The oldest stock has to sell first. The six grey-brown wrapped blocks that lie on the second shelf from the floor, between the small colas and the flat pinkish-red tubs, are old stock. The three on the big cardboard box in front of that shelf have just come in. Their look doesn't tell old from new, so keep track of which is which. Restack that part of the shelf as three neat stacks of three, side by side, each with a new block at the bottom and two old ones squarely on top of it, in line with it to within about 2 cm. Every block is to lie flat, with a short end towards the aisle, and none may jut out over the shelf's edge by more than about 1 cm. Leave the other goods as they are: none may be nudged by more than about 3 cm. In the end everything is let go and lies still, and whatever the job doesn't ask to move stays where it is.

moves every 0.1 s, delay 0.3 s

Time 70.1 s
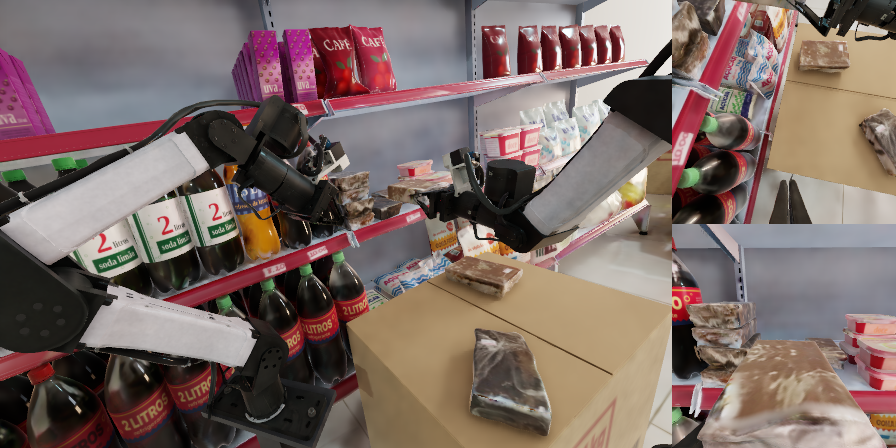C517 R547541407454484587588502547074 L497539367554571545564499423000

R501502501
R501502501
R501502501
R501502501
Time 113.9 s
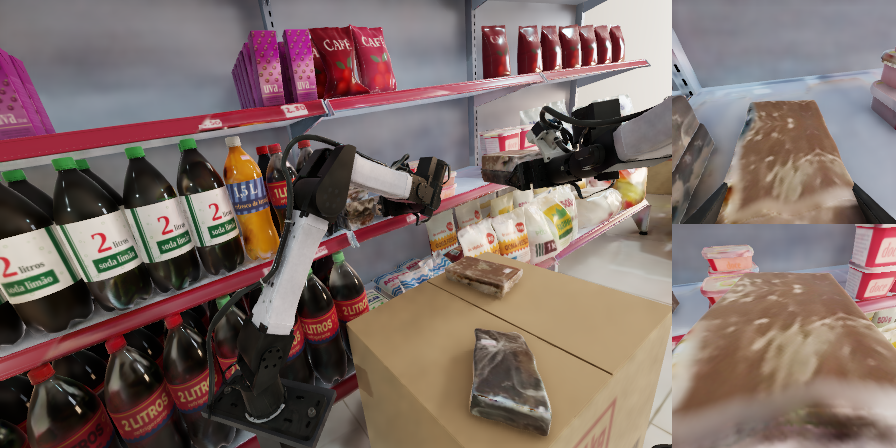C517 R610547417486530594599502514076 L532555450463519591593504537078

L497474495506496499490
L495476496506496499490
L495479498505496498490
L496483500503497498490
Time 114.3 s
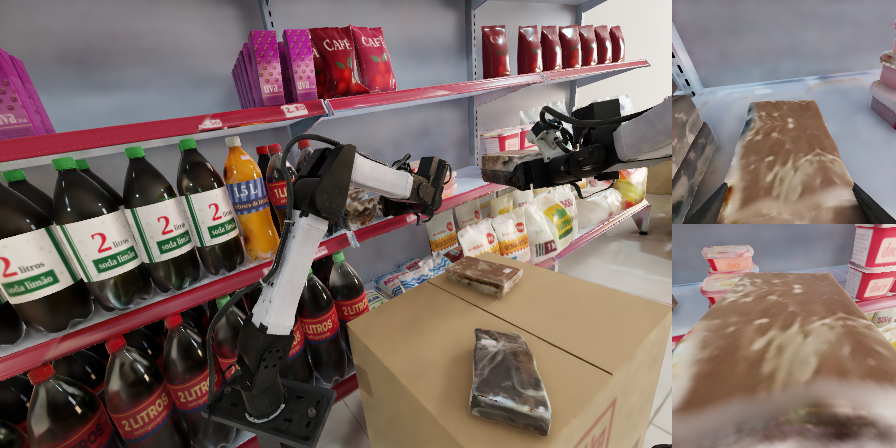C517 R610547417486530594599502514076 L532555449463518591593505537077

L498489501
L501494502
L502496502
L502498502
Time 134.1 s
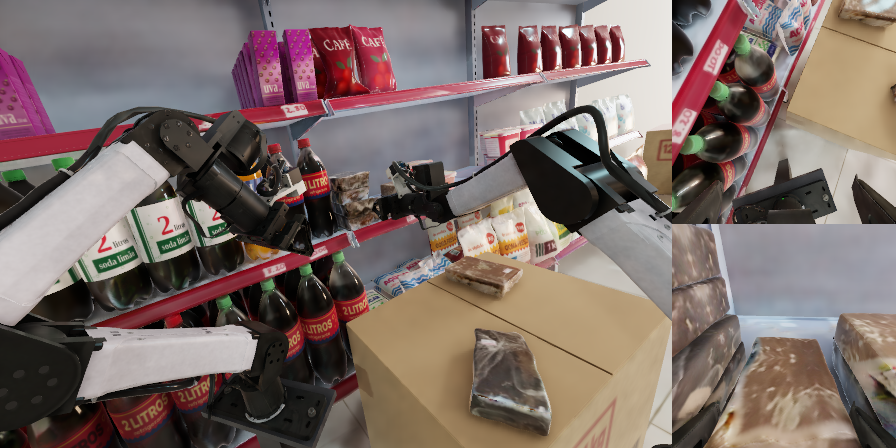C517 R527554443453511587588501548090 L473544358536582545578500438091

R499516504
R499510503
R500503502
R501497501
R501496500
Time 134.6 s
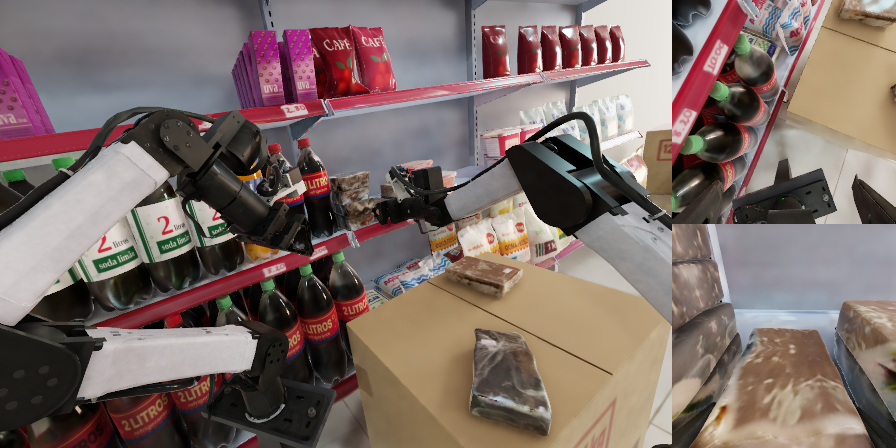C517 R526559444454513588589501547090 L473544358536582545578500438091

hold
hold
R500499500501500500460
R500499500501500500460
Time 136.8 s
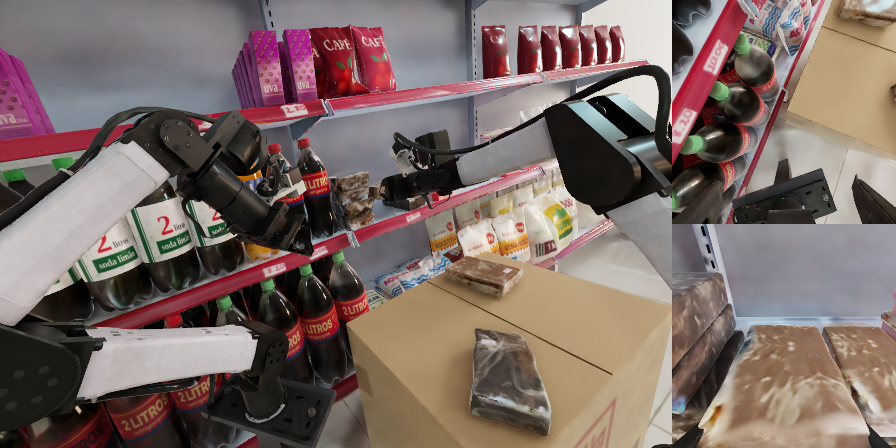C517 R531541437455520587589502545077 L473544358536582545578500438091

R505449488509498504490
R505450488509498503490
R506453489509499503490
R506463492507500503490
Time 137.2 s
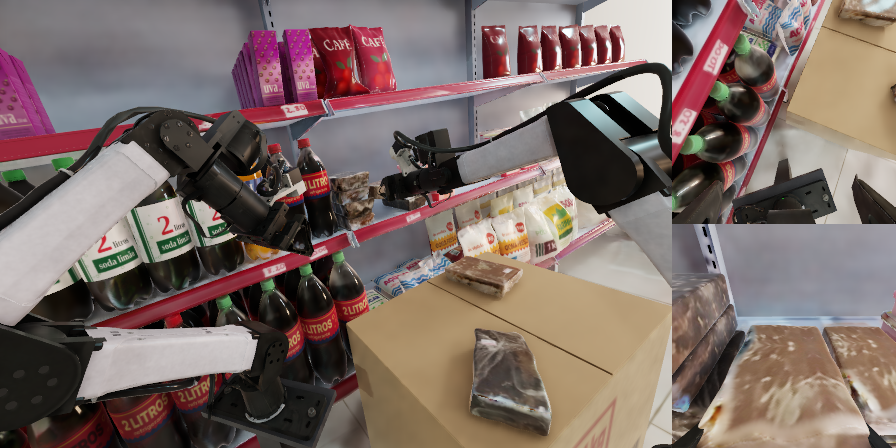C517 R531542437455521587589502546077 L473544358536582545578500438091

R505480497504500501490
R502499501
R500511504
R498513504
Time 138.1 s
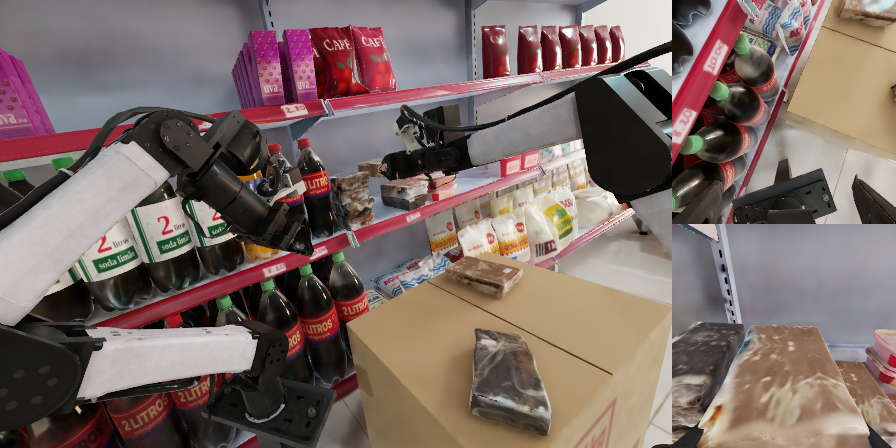C517 R533526433453511588588501547077 L473544358536582545578500438091

R499508503
R499503502
R499498500
R500496500
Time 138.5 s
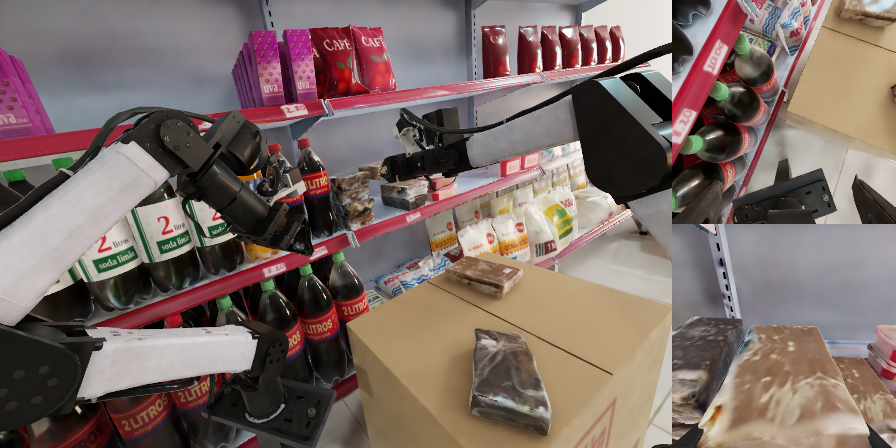C517 R532529434453513587588501547077 L473544358536582545578500438091

R500495500
R500495500
R500495499
R507495503
R514496507
R530496516
R545497523
R552501528
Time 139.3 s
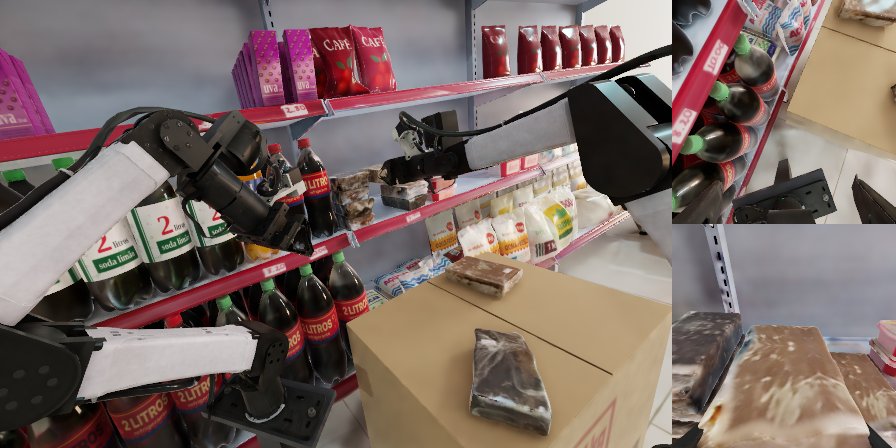C517 R533530434453514587588501547077 L473544358536582545578500438091

R552503529
R532508527
R513511523501496500490
R489513517501496500490
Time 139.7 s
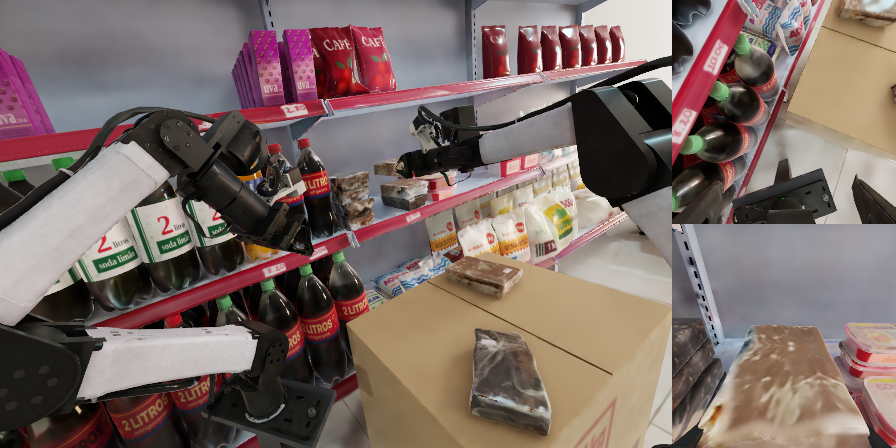C517 R547529442455513589589502545077 L473544358536582545578500438091

R471513511500495500490
R470511510500496500490
R473508510500496500490
R483508508
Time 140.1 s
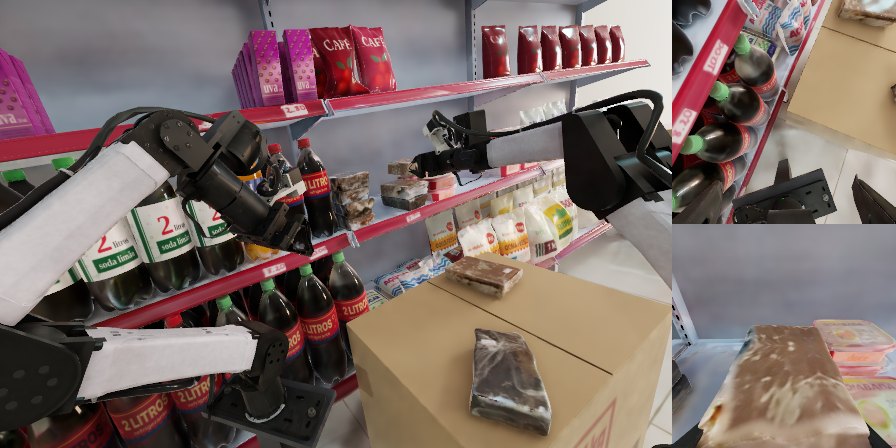C517 R556533451457512589590502543077 L473544358536582545578500438091

R492510506
R498513504
R499514503
R501514503
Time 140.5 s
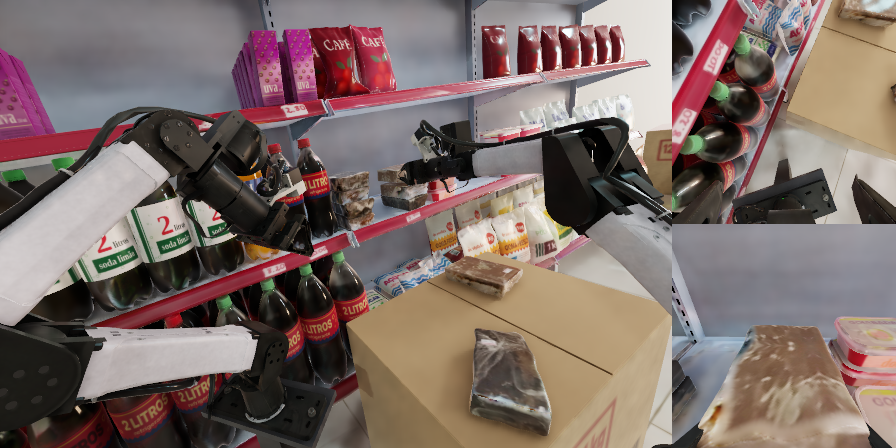C517 R549537454454513588588502547077 L473544358536582545578500438091

R503520503
R502523502497500500490
R501524501496500500490
R501523501495499499490
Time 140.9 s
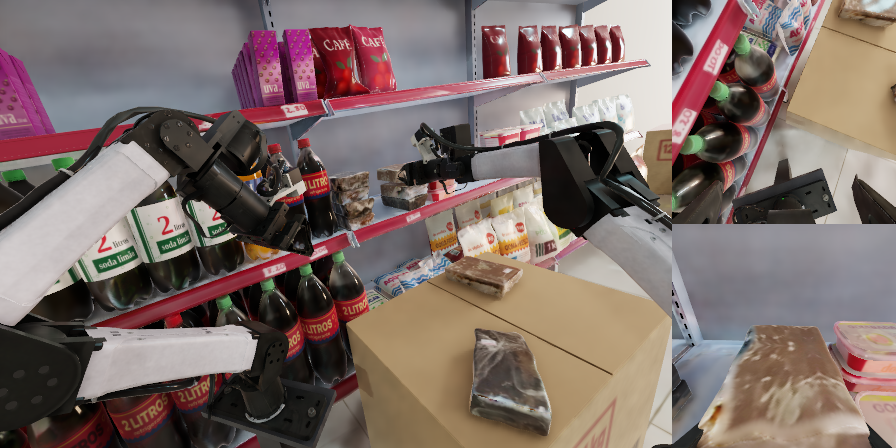C517 R548536456454510588588501547077 L473544358536582545578500438091

R501520501496500499490
R501518501496500500490
R501517501497500500490
R501516501497500500490
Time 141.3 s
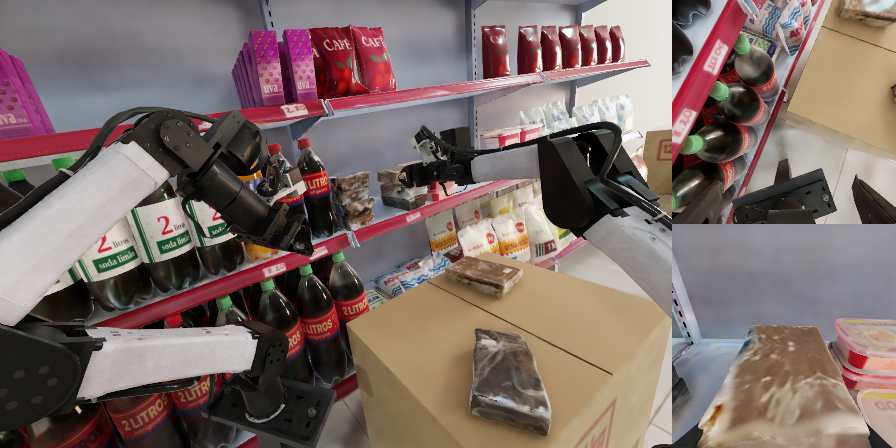C517 R548538456454510588588501547077 L473544358536582545578500438091

R501513500
R501513500497500500490
R501513500497500499490
R501512500496500499490
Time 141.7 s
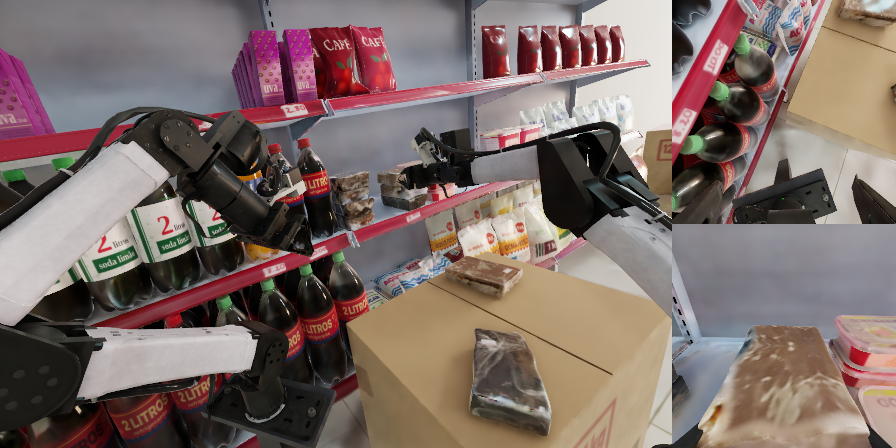C517 R548539456453510588588501547077 L473544358536582545578500438091

R501512500496500499490
R501511500497500499490
R501511500497500499490
R501511500497500499490
R501510501497500499490
R501510501
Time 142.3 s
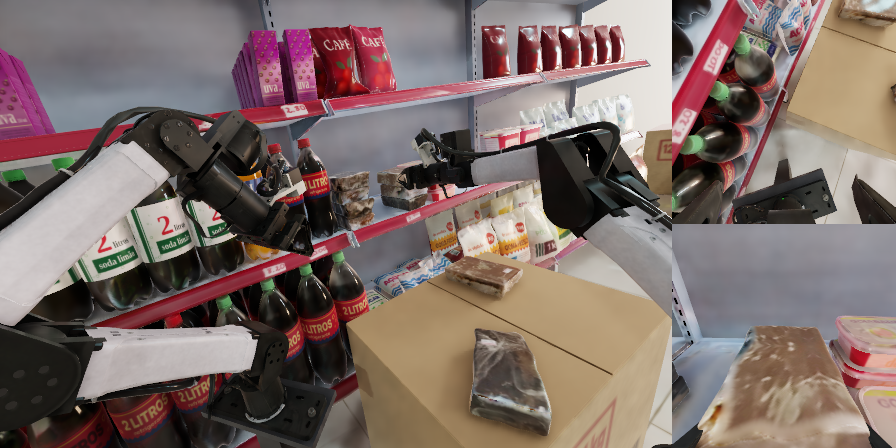C517 R548539456453509588588501547077 L473544358536582545578500438091

R500500501498500500515
R499491501498500500515
R499486502499500500513
R498468504506500501500
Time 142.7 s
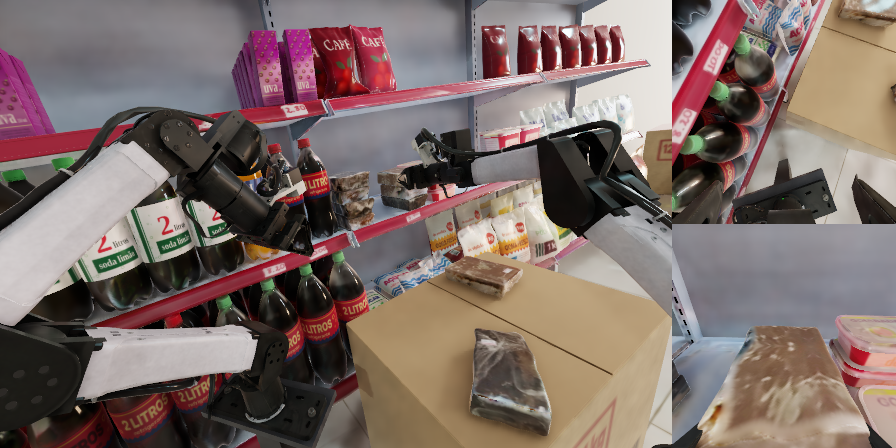C517 R548539455453510588588501547077 L473544358536582545578500438091

R501471503507500502500
R503483502505500501500
R506491499504500501500
R507490496504500501500
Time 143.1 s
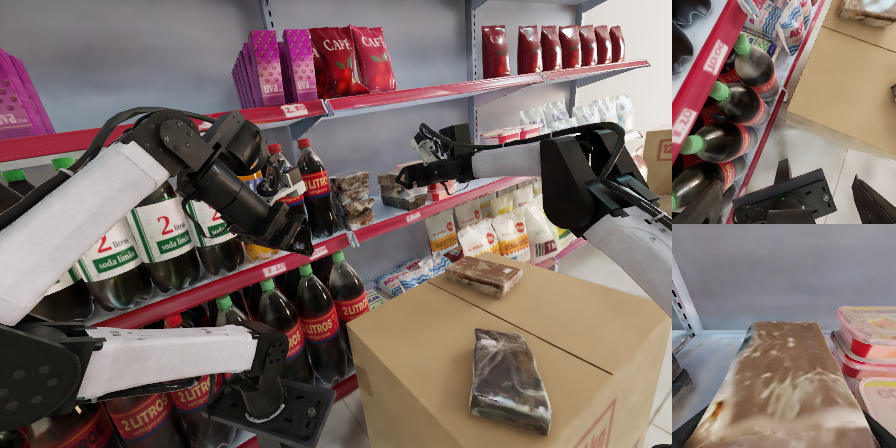C517 R549539455453516587588503547091 L473544358536582545578500438091

R507487489504499501500
R508470483506499501500
R510456477509500502500
R511449473511500502500
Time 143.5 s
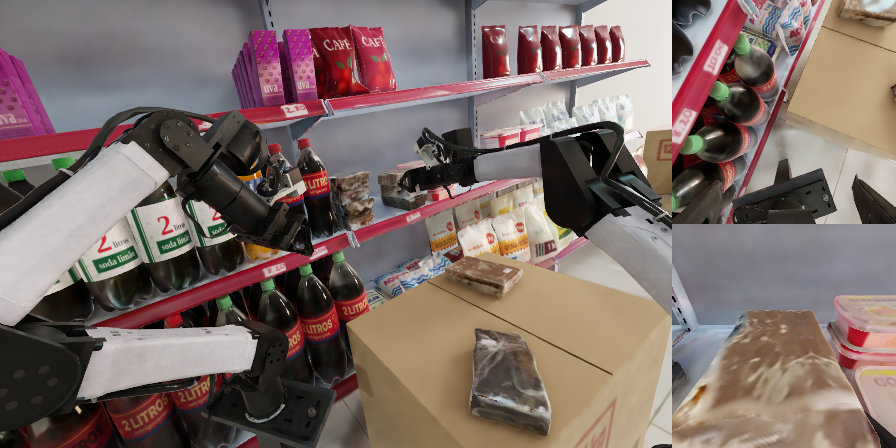C517 R551545455454519587588504547091 L473544358536582545578500438091

R515455465509499501500
R517464458507499501500
R521479450506498499500
R522490445505497498500
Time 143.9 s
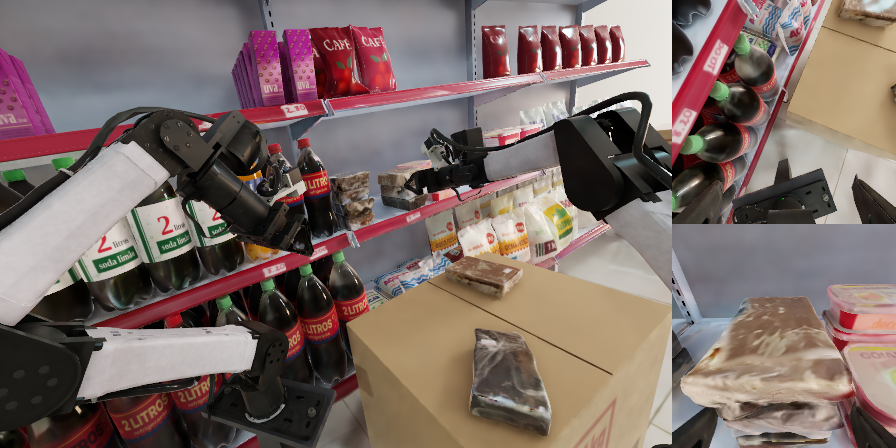C517 R555544448454519587589504546091 L473544358536582545578500438091

R520506443503495496500
R519517444501493494500
R517525444500492494500
R517527445501492494500
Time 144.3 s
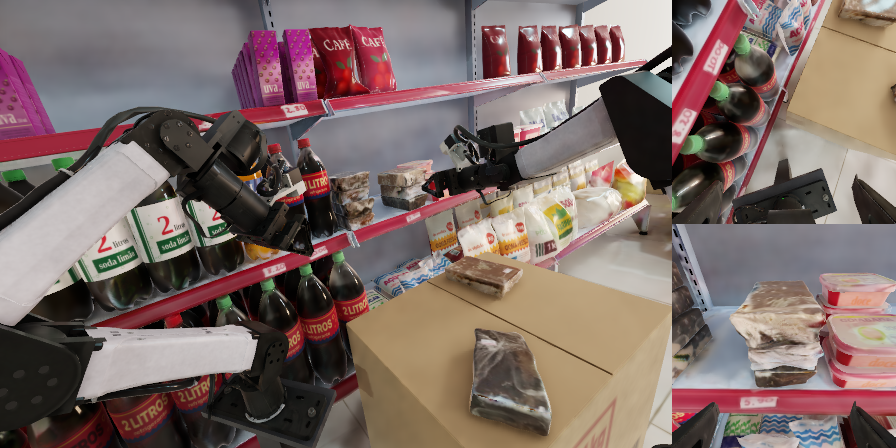C517 R563546431454521586589504546091 L473544358536582545578500438091

R516526446502491495500
R516526447503491496500
R515526448504490497500
R515527449503490498500
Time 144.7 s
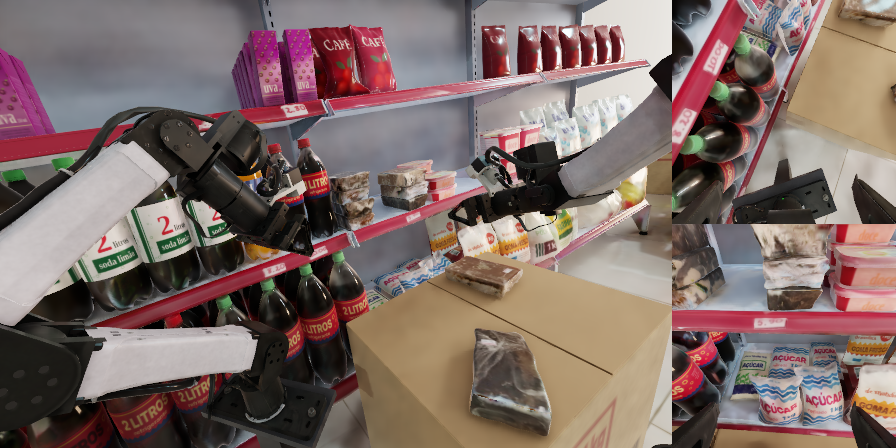C517 R572562411451531582587504550091 L473544358536582545578500438091

R512522456503491499500
R510516462505491499500
R505506474506492499500
R503500482507493499500
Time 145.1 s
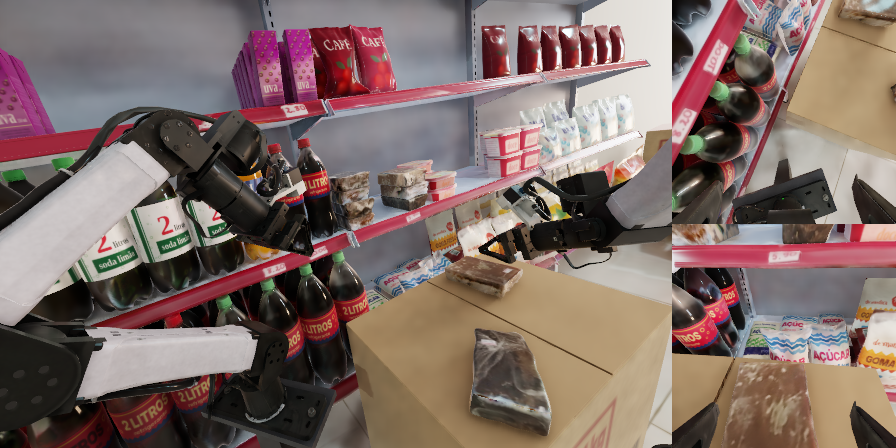C517 R580578391448536577584505554091 L473544358536582545578500438091

R500492492508494499500
R499488497507495499500
R498486502507496499500
R498485504507497499500
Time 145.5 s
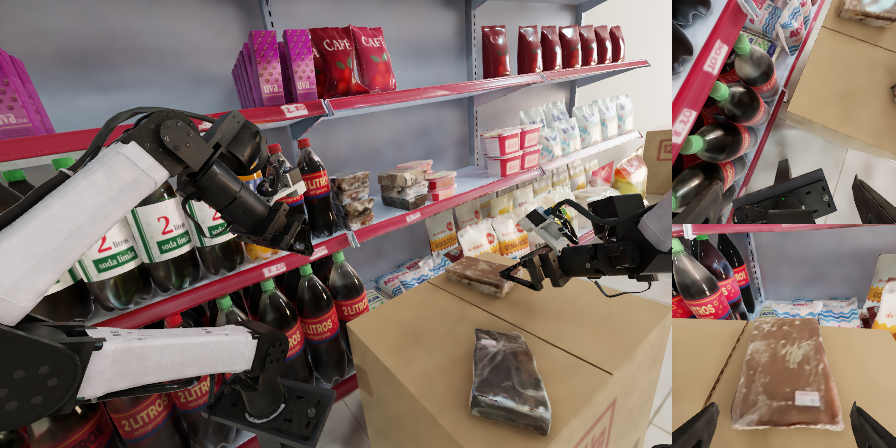C517 R583586380444537574581507558091 L473544358536582545578500438091

R498486505506498499500
R499485506506498499500
R499485506506498499500
R499485507506498499500
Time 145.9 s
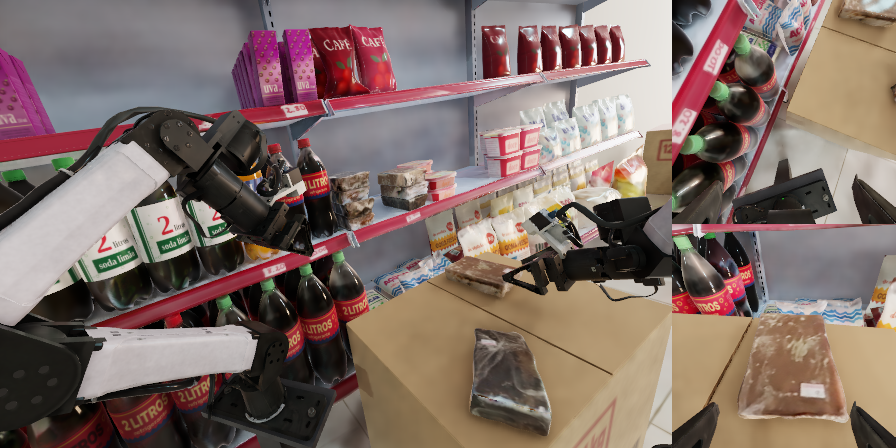C517 R583587379442537573580507560091 L473544358536582545578500438091

R500486506506499499500
R500488506505499499500
R500491505503499499500
R500494505
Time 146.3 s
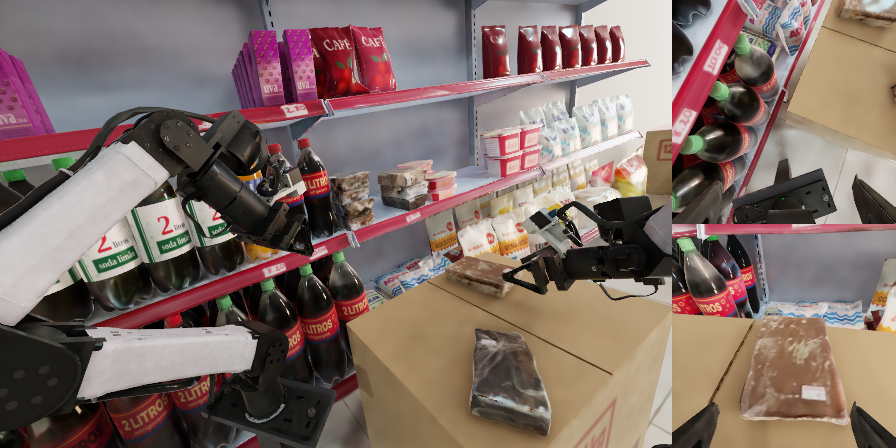C517 R583586379442535573579505561091 L473544358536582545578500438091

R501496504
hold
hold
hold
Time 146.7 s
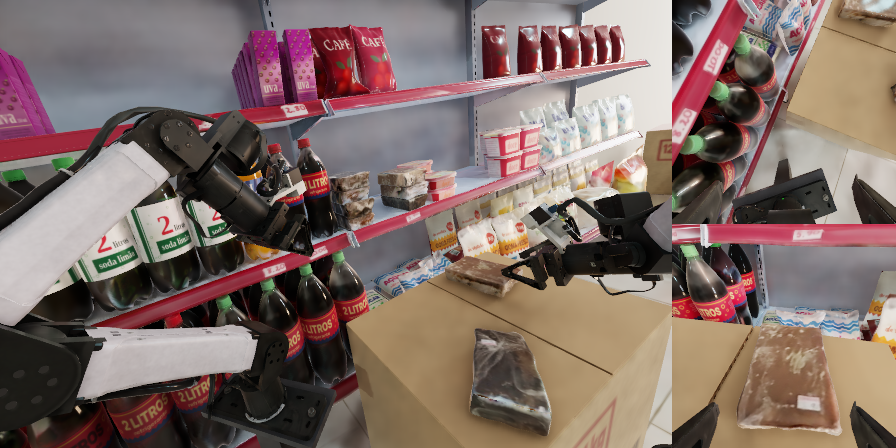C517 R583583380441533574579502561091 L473544358536582545578500438091

hold
R495502501
R490503503500501501500
R488505510
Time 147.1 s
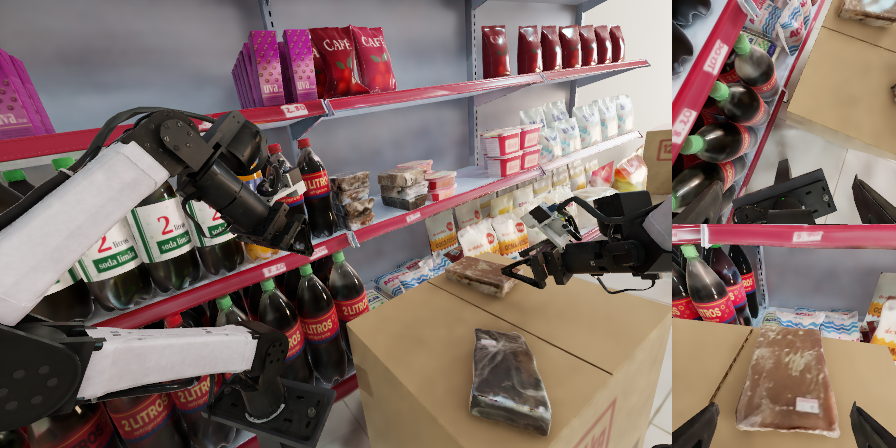C517 R583583380441533574579502562091 L473544358536582545578500438091

R486511515498503501500
R489520518495504501500
R491524519495505501500
R495528513496504501500
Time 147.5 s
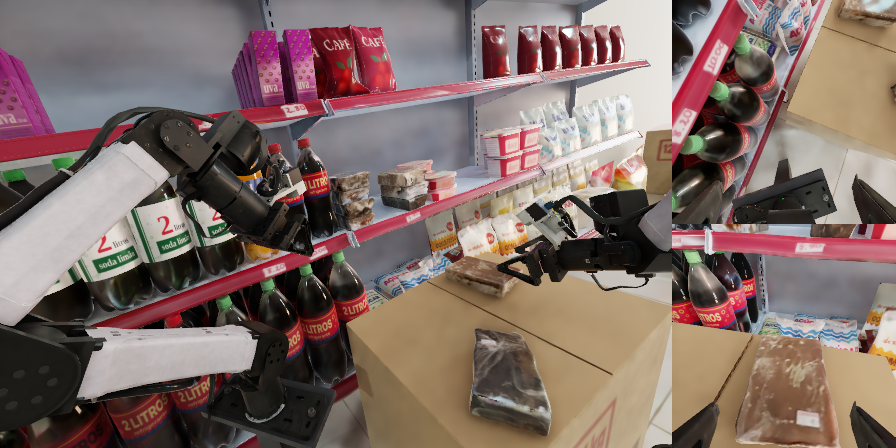C517 R581581382441530575578499562091 L473544358536582545578500438091

R496531507496504501500
R498535503495503501500
R499537501495503501500
R500534499494502501500
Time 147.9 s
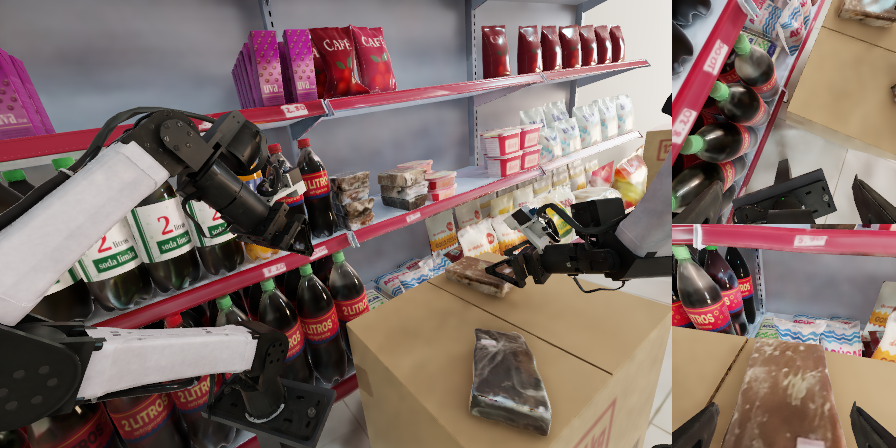C517 R578586387442530576579499561091 L473544358536582545578500438091

R500530498494502501500
R500521498496502501500
R500516498496502501500
R500514497496502501500
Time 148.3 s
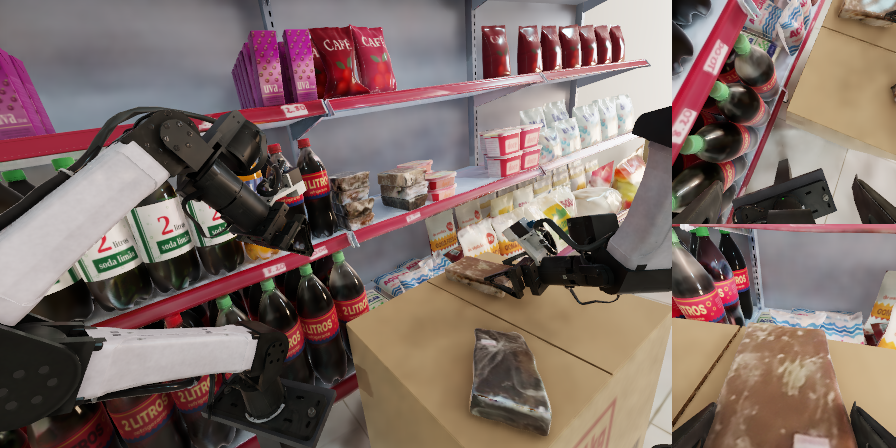C517 R578592388442531576579500561091 L473544358536582545578500438091

R500513497496502501500
R500513497496502501500
R500513497496502501500
R500512497496502500500
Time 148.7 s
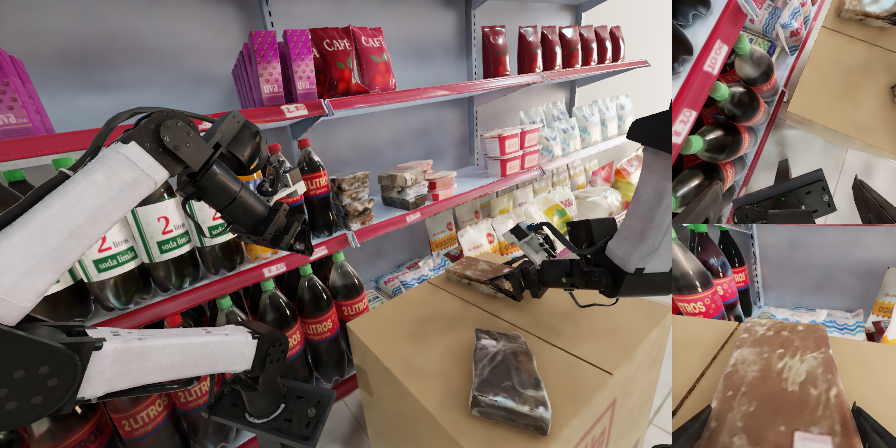C517 R578594388442531576579500561091 L473544358536582545578500438091

R500509497497502500500
R499506497
R498506497
R497504497
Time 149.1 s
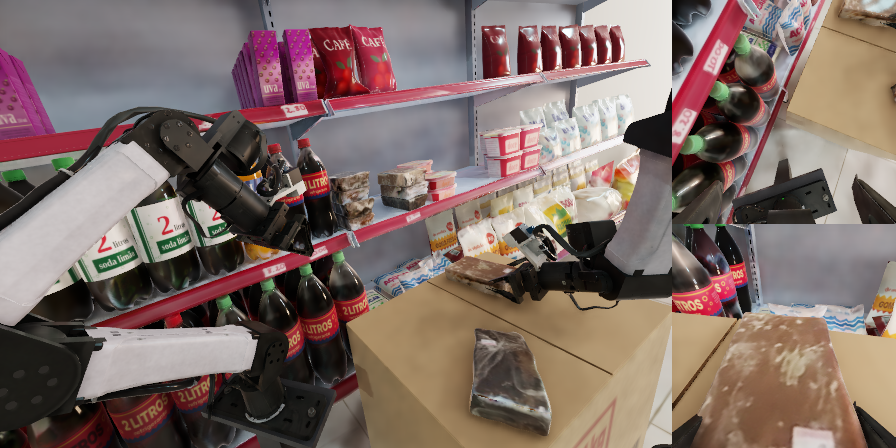C517 R579595388443532576580501560091 L473544358536582545578500438091

R498502498
hold
hold
hold
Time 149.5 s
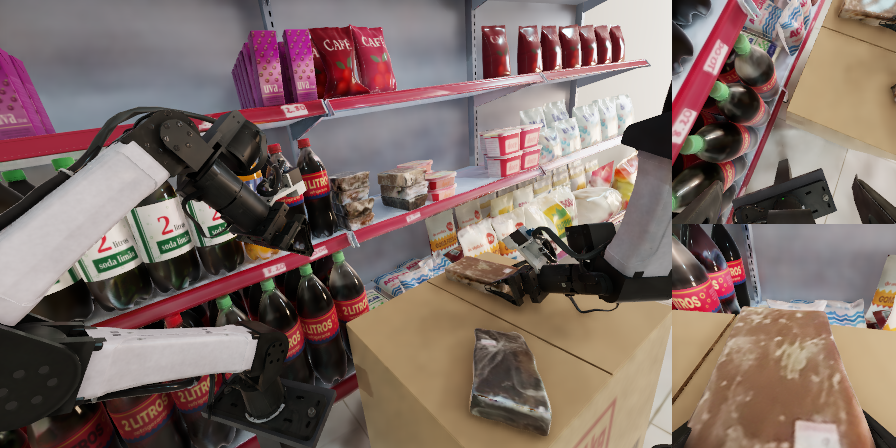C517 R579597388444533576581502559091 L473544358536582545578500438091

R500499500500499500460
R500499500500499500460
R500499500500499500460
R500499500500499500460
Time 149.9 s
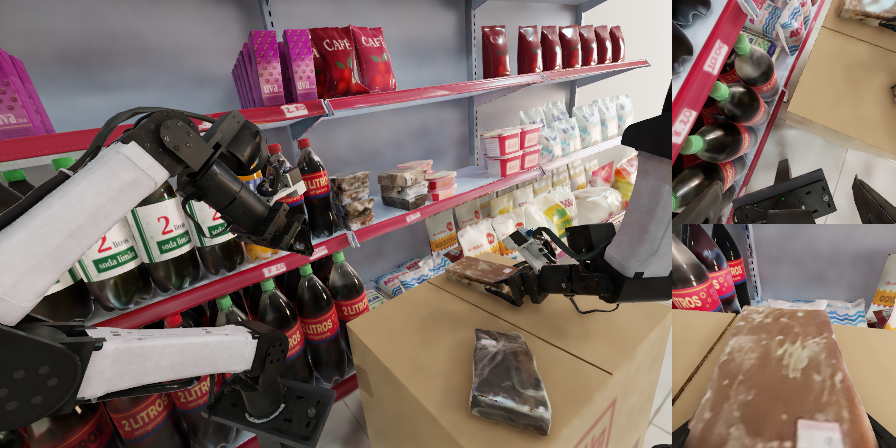C517 R578597388444533576581502559086 L473544358536582545578500438091

R500499500500499500460
R502494501
R504488503
R501470502
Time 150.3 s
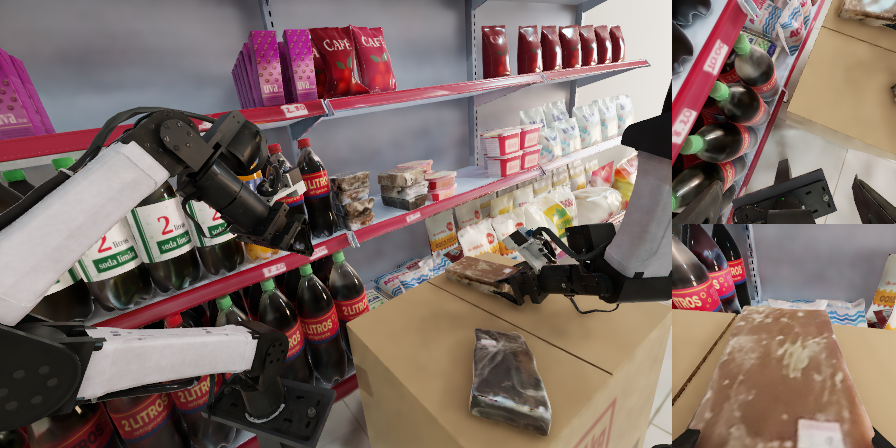C517 R578597388444533576581502559080 L473544358536582545578500438091

R497454501
R487437506505501500490
R481424514508502500490
R466411529512504500490
R458401541516506500490
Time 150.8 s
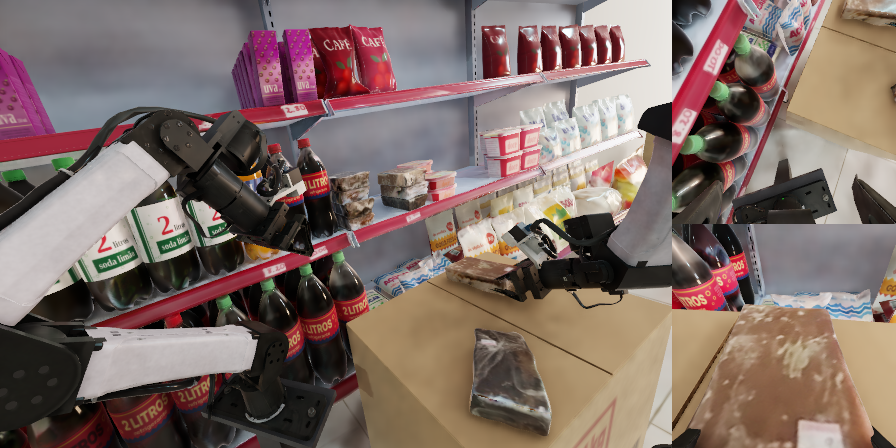C517 R578595385444540572581508558080 L473544358536582545578500438091

R455398548517508500490
R456401546515510501490
R463407541514512502490
R468409538515512502490
